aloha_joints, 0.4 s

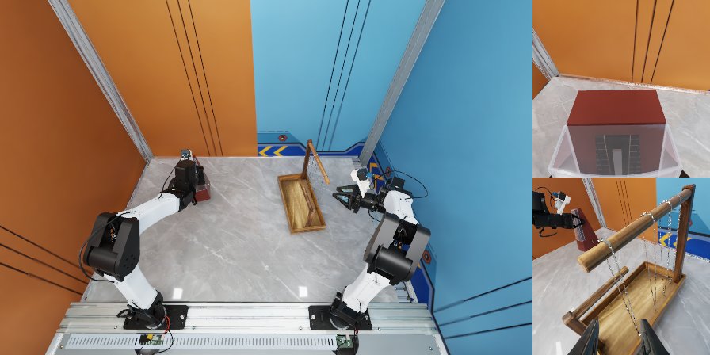R joints -30 102 75 -52 -76 -66, 375 -330 198, 52 82 -23, 79 -56 -24, 38. L joints -15 100 65 10 -24 -9, 509 247 179, 90 19 -40, 19 -98 -3, 59. Camera -125 -70 881, 64 1 -77, 0 -100 -1
[-0.255, 1.750, 1.129, 0.177, -0.412, -0.161, 0.63, -0.516, 1.777, 1.304, -0.911, -1.334, -1.147, 0.41]

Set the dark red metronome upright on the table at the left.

[-0.071, 1.658, 1.047, 0.364, -0.245, -0.077, 0.20, -0.516, 1.777, 1.304, -0.911, -1.334, -1.147, 0.40]
